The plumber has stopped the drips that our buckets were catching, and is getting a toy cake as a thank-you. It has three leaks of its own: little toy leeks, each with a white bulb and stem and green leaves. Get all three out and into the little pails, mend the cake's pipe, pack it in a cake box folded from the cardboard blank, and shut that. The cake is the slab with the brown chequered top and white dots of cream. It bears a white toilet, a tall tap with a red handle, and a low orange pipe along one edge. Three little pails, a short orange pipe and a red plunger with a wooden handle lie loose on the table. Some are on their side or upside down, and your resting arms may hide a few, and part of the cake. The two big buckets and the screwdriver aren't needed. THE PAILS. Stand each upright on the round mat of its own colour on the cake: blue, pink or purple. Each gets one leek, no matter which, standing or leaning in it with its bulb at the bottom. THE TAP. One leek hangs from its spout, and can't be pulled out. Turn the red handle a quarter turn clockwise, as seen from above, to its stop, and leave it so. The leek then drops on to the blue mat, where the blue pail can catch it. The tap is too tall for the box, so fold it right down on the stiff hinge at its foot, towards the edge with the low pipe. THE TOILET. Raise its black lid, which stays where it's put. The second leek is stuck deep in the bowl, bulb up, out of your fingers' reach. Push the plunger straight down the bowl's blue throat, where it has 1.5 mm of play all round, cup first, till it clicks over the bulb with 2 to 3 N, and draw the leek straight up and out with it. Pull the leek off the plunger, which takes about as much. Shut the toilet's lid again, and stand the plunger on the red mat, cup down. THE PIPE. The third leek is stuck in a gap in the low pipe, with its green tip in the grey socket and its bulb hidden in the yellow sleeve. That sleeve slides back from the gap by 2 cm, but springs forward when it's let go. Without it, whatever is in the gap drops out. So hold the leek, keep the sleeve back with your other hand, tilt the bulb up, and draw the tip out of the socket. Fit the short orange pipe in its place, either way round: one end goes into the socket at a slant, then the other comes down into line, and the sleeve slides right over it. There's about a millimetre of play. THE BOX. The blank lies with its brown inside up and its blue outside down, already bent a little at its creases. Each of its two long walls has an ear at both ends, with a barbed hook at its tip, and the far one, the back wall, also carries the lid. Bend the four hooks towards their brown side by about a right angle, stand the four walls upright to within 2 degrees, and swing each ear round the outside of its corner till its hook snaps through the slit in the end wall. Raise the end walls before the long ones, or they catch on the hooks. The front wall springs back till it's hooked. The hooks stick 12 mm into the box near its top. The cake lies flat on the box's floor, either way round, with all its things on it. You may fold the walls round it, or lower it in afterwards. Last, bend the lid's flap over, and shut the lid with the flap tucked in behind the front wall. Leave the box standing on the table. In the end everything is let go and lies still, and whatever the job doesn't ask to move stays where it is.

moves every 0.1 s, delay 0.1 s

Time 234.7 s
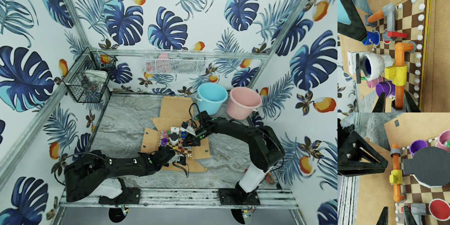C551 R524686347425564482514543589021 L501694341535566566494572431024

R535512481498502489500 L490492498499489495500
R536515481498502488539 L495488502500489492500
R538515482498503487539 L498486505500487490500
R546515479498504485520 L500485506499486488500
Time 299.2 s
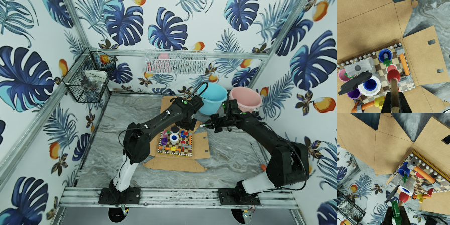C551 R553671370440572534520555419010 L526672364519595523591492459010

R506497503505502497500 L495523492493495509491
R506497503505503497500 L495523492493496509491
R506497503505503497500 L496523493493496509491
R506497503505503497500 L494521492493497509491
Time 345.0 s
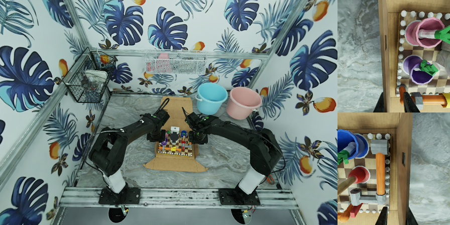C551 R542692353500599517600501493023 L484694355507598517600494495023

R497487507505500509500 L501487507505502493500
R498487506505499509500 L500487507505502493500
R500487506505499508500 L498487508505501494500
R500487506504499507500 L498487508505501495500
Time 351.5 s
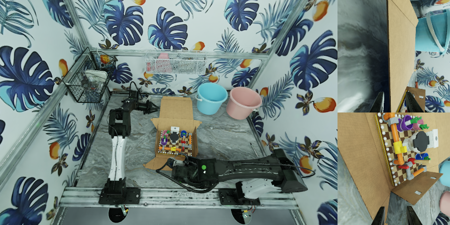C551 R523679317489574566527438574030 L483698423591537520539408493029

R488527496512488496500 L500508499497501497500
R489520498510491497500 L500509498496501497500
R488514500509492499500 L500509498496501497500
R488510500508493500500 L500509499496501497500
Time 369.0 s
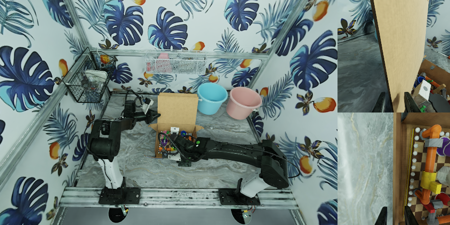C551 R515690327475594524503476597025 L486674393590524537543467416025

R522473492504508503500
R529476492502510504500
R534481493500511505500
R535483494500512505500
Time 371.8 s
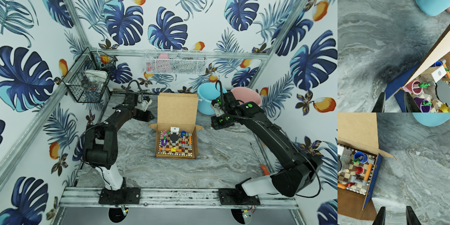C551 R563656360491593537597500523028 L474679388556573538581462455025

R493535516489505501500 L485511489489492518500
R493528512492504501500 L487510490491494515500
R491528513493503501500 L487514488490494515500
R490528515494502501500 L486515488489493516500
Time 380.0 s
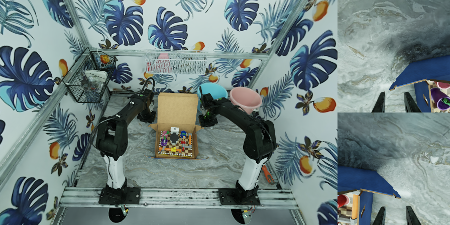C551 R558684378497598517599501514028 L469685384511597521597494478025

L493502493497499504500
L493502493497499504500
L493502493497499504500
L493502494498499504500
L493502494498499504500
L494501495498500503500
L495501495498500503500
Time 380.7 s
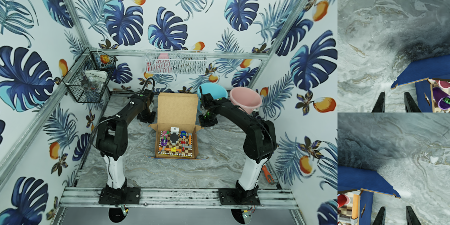C551 R558684378497598517599501514028 L469685383510597520597495478025

L495501495498500503500
L496501495498500503500
L495501496
L496501496
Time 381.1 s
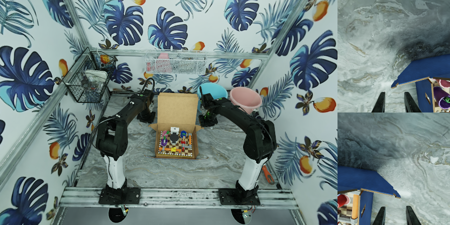C551 R558684378497598517599501514028 L469685383509598520598495478025

L496501497
L496501497
R500507501501501500500 L497509496500499502500
R501513501 L498515495
R502516501502502500500 L498520495501499502500
R501511503503502500500 L498514496
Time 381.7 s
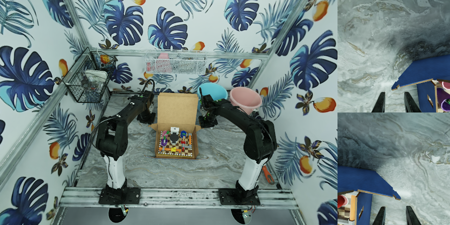C551 R558687377497599517599501514028 L468689382508598519598496479025

R500507505503502500500 L499510499503499501500
R499504507504501501500 L499507501503499501500
R500505506503501501500 L498508500
R501507504 L498507499
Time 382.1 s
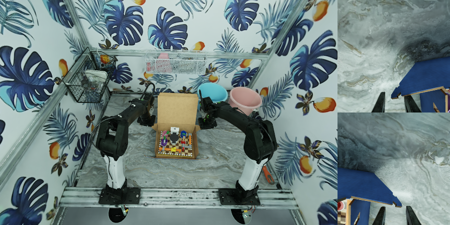C551 R558690377496598518599501514028 L468692382508598520598496480025

R500506506501502500496 L499505502
R500505508 L499504504
R501504508 L499503505
R501505507 L499503505
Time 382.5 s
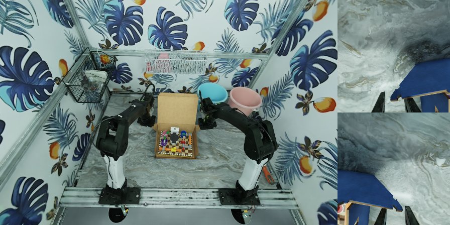C551 R558691378496598519599501514025 L468693382509598520598496480025

R501505506 L499502505
R501505506 L499500504
R501505506 L499499504
R501505505 L499499504
R501505505 L499499504
R501505505 L499499504
R501505505 L499499504
R501505505 L499499504
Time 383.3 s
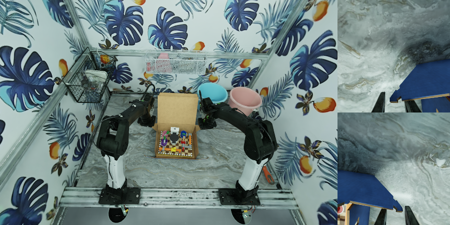C551 R558691378496598520599501514025 L468694382508598520598496480025

R501505505 L500500503
R501504505 L500500502
R502502504
R502500502
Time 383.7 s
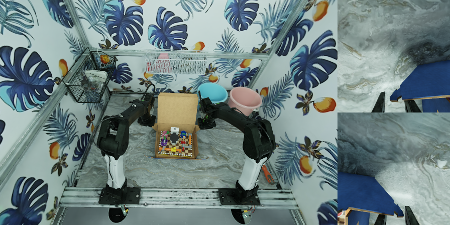C551 R557692379496598519599501513025 L468694383507598520598497480025

R502500501
hold
hold
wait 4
R501500501501500500490 L500500500500500500490
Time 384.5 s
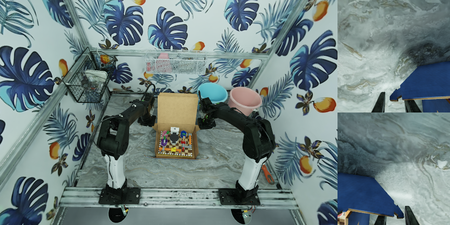C551 R557692379496598519599501513025 L468694383507598521598497480025

R501500501501500500490 L500500500500500500490
R500500501500500500485 L499500499500500500484
R500500500500500500488 L499500499499500500487
R500500500500500500492 L500500498499500500490
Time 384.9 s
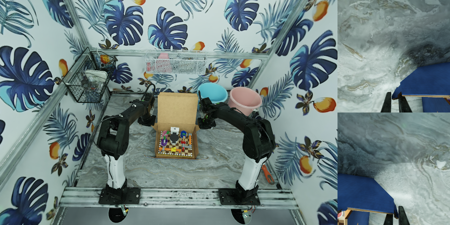C551 R557692379496598520599502513003 L468694383507597522598497480007

R502500499 L499500498499500500493
R502500499 L499500498499500500495
R502500499 L499500498499500500495
R502500499 L499500498
R502500499 L499500498
R502501499 L499500498
R502500499 L500500498
R499500494501508499498 L502501491500492500494
R495501489502516498498 L505500485501484500494
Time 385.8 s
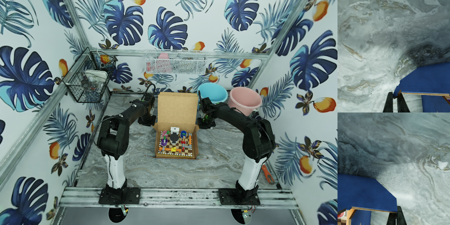C551 R557692379496598520599502511003 L468694384507597522598497481007

R495501487503524498498 L505501483502477500494
R495501485503526498498 L505501481503473500494
R494502485503527499498 L505502482502472499494
R494502486503528499498 L505503482502471498494
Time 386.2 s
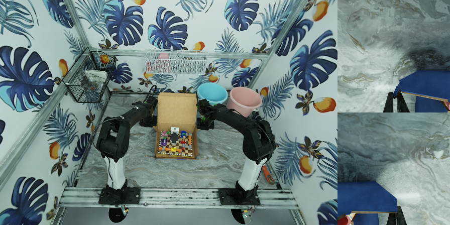C551 R556692378502597523599500490003 L469694382499596527600500502006

R494503486504528500498 L505503483502471498494
R494503486504528500498 L505503482502471497495
R494504486503528501498 L505504482502471497495
R493504487503529502498 L505505482501471496495
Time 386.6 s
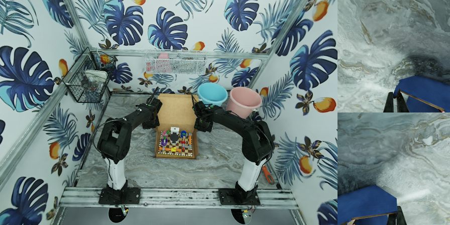C551 R555692375511596526593499463003 L471694380491595531596500530006

R493505488503529502498 L504505482501471496495
R494505490504530503498 L504506482501471496495
R494506493503531503498 L504506483499470496495
R494506494501532503498 L504507485498469496495
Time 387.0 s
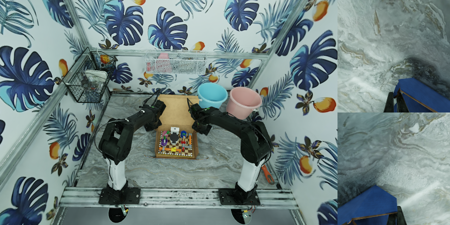C551 R553692372518595526580501440003 L472694378484594531584496554005

R496506496500524503498 L503507489498477496495
R497506496500516503498 L502506491498484496495
R497506495500509502498 L501506491497491497495
R497506495500507502498 L500507492497494497495
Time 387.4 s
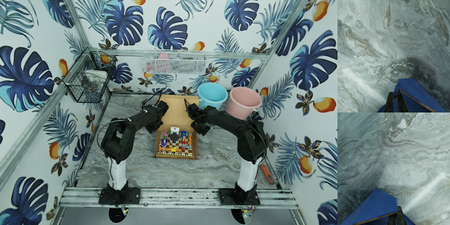C551 R553692372522595524567503426003 L473694376480594529572494569005

R498506496499505502498 L501506493497496498495
R498506496499504502498 L501506493497497498495
R498506496499504502498 L501507493497497498495
R498506496499504502498 L501507493497497498495
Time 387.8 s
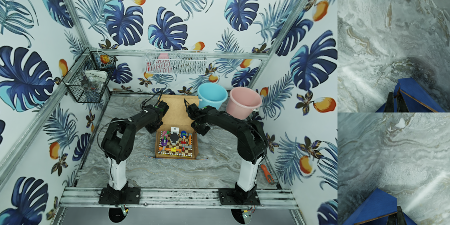C551 R553692372522595524566504425003 L474694376480594529571494570005

R498506496499504501498 L501506493497497498495
R498506496499504502498 L501507493497497498495
R498506496499504502498 L501507493497497498495
R498506496499503501498 L501506493497497498495
R498506496499503501498 L500507493497497498495
R498506496499503501498 L500507493497497498495
R498506496499503501498 L501507493497498498495
R498506496499503501498 L501506493497498498495
R498506496499503501498 L501507493497498498495
R498505497 L501507493497498498495
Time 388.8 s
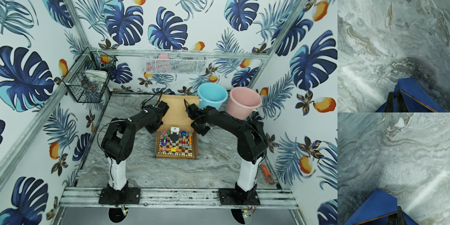C551 R552692372522595524564504424003 L474694376480594529571494570005

R499505497 L501507493497498498495
R499505497 L501507493497498498495
R499506497 L501507493497498498495
R499505497 L500506493497498498495
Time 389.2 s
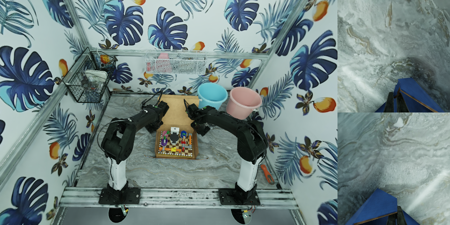C551 R552692372522595524563505423003 L474694376480594529571493571005

R499505497 L500506494497498499495
R500502499 L500504496497499499495
R501499500 L500503497497499499495
R501499500498500501514 L500501499497499499495
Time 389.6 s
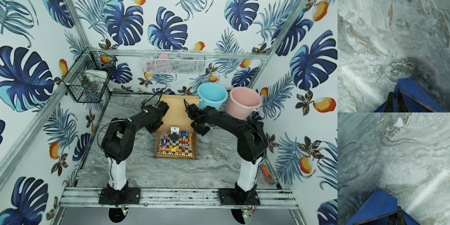C551 R552692372522595524563505422003 L474694376480594529570493571005

R501499500498499501513 L501499501497499499495
R500499500498499501510 L501499501497500499514
R498499502 L501499501498501499510
R498499502 L500499500498501499507
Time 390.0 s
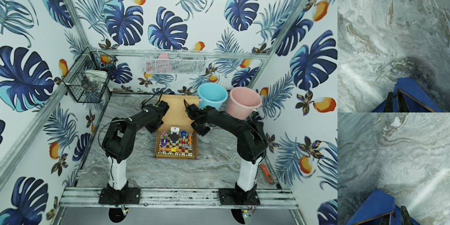C551 R553692371523595522561504421015 L474694376481594527569493572016

R498499502499497501500 L498498501
R498499502499497501500 L498498501
R498498502499497501500 L498498501
R499498503499497501500 L498498501
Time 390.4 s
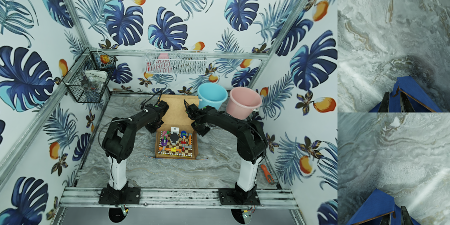C551 R553692371523595522561504421015 L475694376482595526568493573015

R499498503499497501500 L498498501
R499498502499497501500 L498498501
R498498502499496501500 L498498501
R498499502499496501500 L498498501
R498498502499497501500 L498498500
R498490502499497501500 L498499500
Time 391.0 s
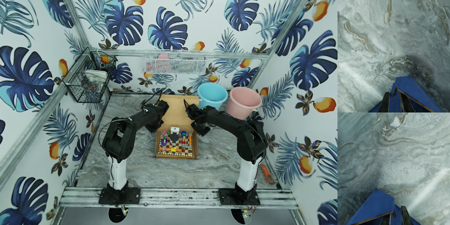C551 R553692371523595522561504421015 L475694376482595527569493572015

R498481503499497501500 L497499499
R499472503500496501500 L497490499
R501468500499495500500 L497481499
R503471496502488497500 L497474500
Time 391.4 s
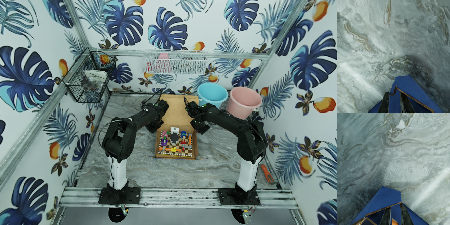C551 R551687374521595524561507421015 L475692376482595526569493572015

R504473493505481495500 L497470498501501502500
R505474492508475493500 L495474494504508503500
R503472494512472492500 L494478492507515505500
R502471499514471492535 L495477491511521505535
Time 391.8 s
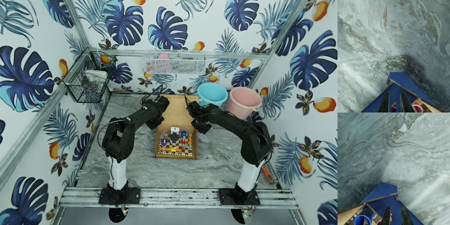C551 R552683370519593531572508431015 L475687376483595528573493568015

R501472502515470492535 L497475495515523505535
R501473504515470492518 L500474500517525505519
R500474505515470491500 L502475503518525505500
R497478509515470491500 L502476504519526506500
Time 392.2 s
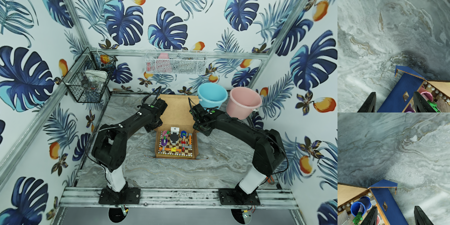C551 R552679369514588545587511452049 L474682373488591540587490549049

R495483512514469491500 L502477505519526506500
R492491517513469490500 L504481508519526506500
R490497520512468490500 L507484512518526505500
R489499523511470490500 L509491516516525505500
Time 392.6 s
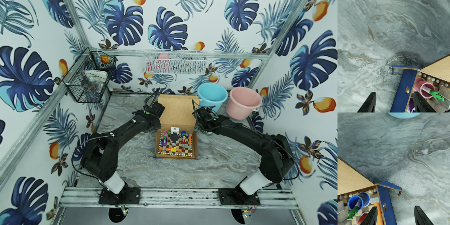C551 R551681371507583555597507478049 L474680372495585552597491524049

R488499523509472492500 L511495518514523505500
R489499522508476493500 L512496517512520503500
R492499517506482494500 L509494514510514501500
R495499510504487496500 L507495513509511501500
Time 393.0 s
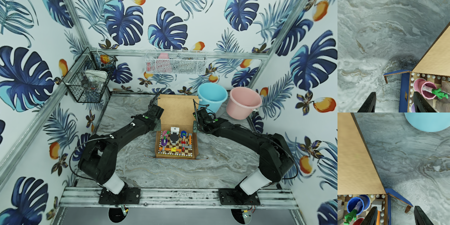C551 R548682376500580560600502498049 L476682376502582558600495503049

R497496507503491497500 L507498512508510501500
R499495505503493498500 L506500511507510501500
R500495504502494498500 L505503510506509501500
R501496503502495499500 L505504510505509501500
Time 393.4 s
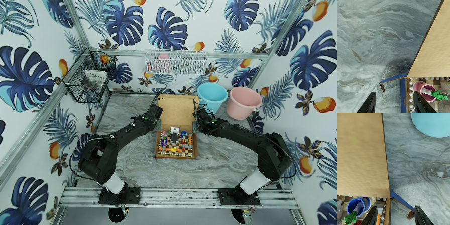C551 R547683377498579561600501502049 L477682378506580560600497495049

R501496503502496499500 L506505510505508501500
R501496503502496499500 L505503509505507500500
R501495503502496499500 L504501507504505499500
R501495503502496499500 L503498505504503499500
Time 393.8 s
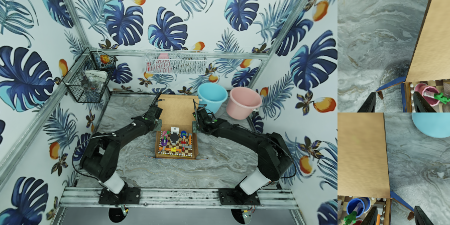C551 R547683377498579561600501502049 L478684380508579561599499487049

R501496503502496499500 L502497504504501499500
R501496503502496498500 L502498504504500499500
R501496502501496499500 L502498504504500498500
R500495502501497499500 L502498504504500498500
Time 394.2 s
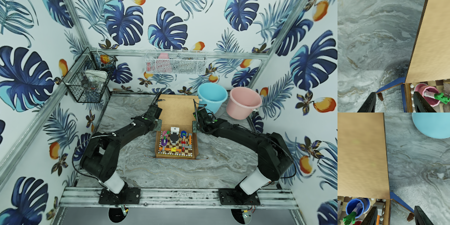C551 R547683377498579562600500503049 L479684380509579561599499486049

R500495502501497499500 L502498503504500499500
R500495502502497499500 L501498503503500499500
R500495501501497499500 L501498502503500499500
R500495502501497499500 L501498502503500499500
R500495501501497499500 L501499502503500499500
R500495501502497499500 L501499502503500499500
R500495501501497499500 L501498502503500499500
R500495501 L501498502503500499500
R500495501 L501499502503500499500
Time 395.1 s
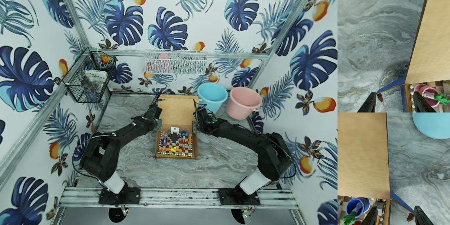C551 R547683377497579562600500504049 L479684380509579561599499486049

R500495502 L501498502503500499500
R500495502 L501498502503500499500
R501495502 L501499502503500499500
R501495502 L501499502503500499500
R500495501 L501498502503500499500
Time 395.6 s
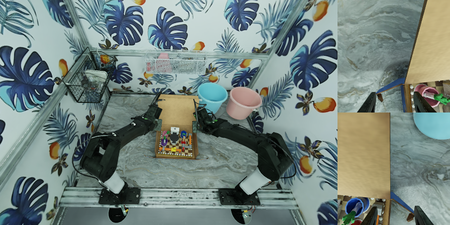C551 R547683377497579561600500505049 L479684380509579561599499486049

R500495501 L501498502503500499500
R500495501 L501499502503500499500
R500495501 L501499502503500499500
R500495501 L501498502503500499500
R500495501 L501498502503500499500
R500495501 L501498502503500499500
R500495501 L501499502503500499500
R500495501 L501499502503500499500
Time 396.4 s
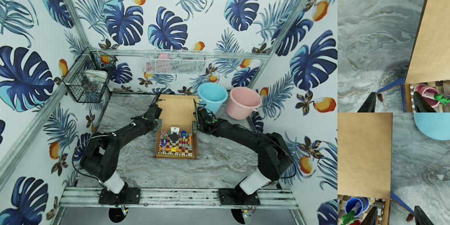C551 R547683377497579561600499506049 L479684380510578561599499486049

R500495501 L501498502503500499500
R500495501 L501497503503500499500
R500496501 L501497503503500499500
R500497501 L501497502
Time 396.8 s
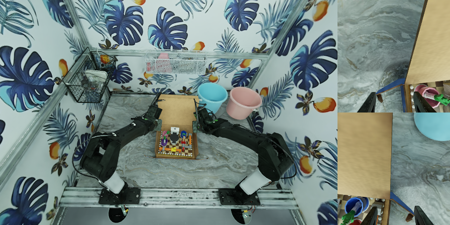C551 R547682377497579562600499507049 L479684380510578562599499485049

L501497502
L500498501
L500498501
L500498501
L501497501
L501497501
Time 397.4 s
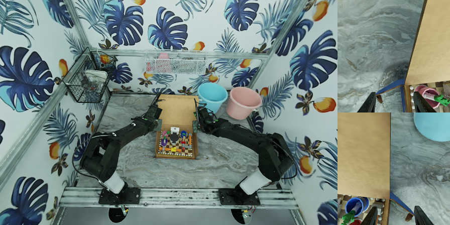C551 R547682377497578562600499507049 L479684381510578562599499485049

L500497501
L500497501
L500497501
L500497501
L500497501
L500498500
L500498500
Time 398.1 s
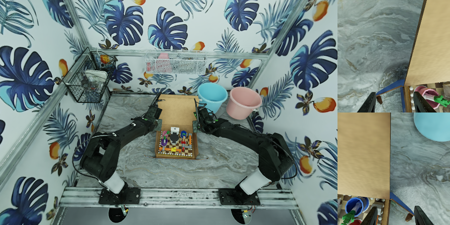C551 R547682377497578562600499507049 L479684381510577562599499485049

L500497500
L500496501
L500496501
L500496501
L500496501
L500496501
L500496501
L500496501
R499504503504493501495 L502499502503506499500
R498507505507486501495 L504502504506512498500
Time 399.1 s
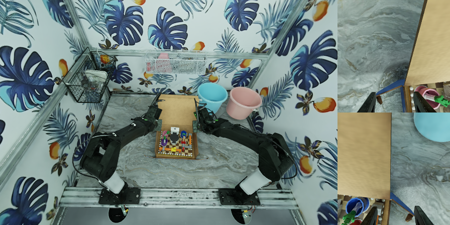C551 R547681378495578563600500508048 L479684381511577563599499484049

R499514505507482501500 L505505504507517497500
R497519505507481500500 L508505505508520497500
R494519504505485500500 L511503506507519496500
R493517502504490500500 L512501506507516496500
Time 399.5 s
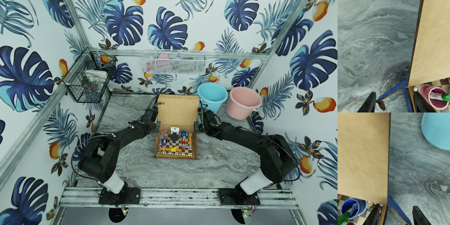C551 R548685379485573566598501521045 L478688381520574564596500471049

R494516500502494500500 L511500505506512496500
R497517499500496499500 L509502503504509497500
R499518497498497498500 L507504502502506497500
R500518496497498498500 L505507501501504498500
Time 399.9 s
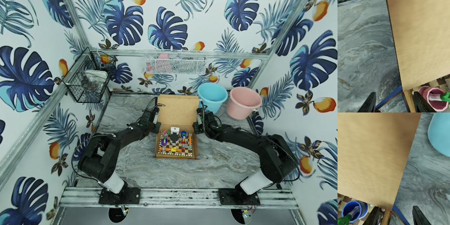C551 R546685381481570569597502526045 L480688383527570566593500462049

R501520495496498498500 L503511500500502498500
R501520494496499498500 L503514500
R502521494496499497500 L503512500
R502521494496499497500 L503510500498502499500
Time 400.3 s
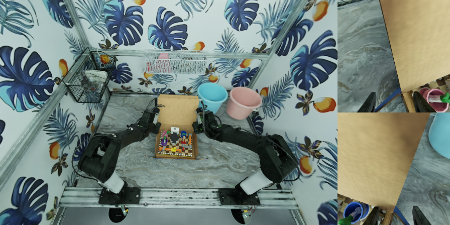C551 R546684381480569569597502526045 L480689383528569567592500462049

R502521494496499497500 L502509499497502499500
R502521494495499497500 L502510499497502499500
R503521494495499497500 L502510499497501499500
R502521494495499497500 L502510499497501499500
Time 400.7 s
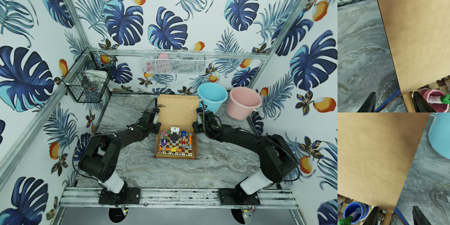C551 R546684381480569569597502526045 L481689383528568567592500461049

R502521494495499497500 L502510499497501499500
R502521494495499497500 L502510499497501499500
R502521494495499497500 L502510499497501499500
R502521494495499497500 L502510499497501499500
R503518494496499497500 L501508499
R502512495498499498500 L501506498
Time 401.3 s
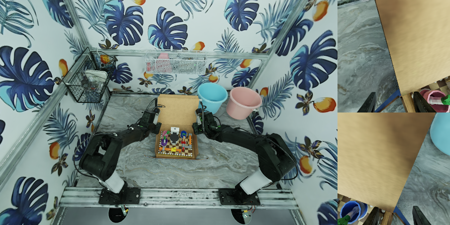C551 R546687380481571568596501526045 L481690384529569567592500461049

R501504498 L501505497
R500502498 L500505497
R500502498 L500505497
R500502498 L500505497
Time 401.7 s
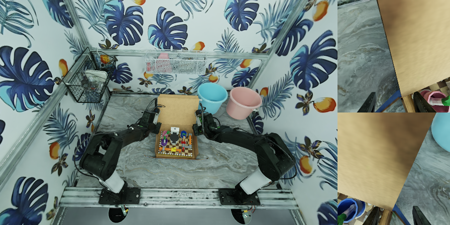C551 R546689380481572567596500527045 L481690384529568567592499461049

R500502498 L500505497
R500502498 L500505497
R501502498 L501505496
R501502498 L500505497
R501502498 L500505497
R500502498 L500505496
